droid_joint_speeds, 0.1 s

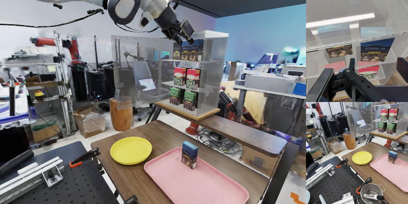R joints 83 53 -89 -109 76 152 153, 747 74 469, 77 -13 -62, -17 -99 -1, 69. Camera 230 -364 427, 58 75 -32, 79 -61 0

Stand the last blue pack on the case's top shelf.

[0.18, -0.03, 0.06, -0.34, 0.44, 0.22, -0.43, 0.18]
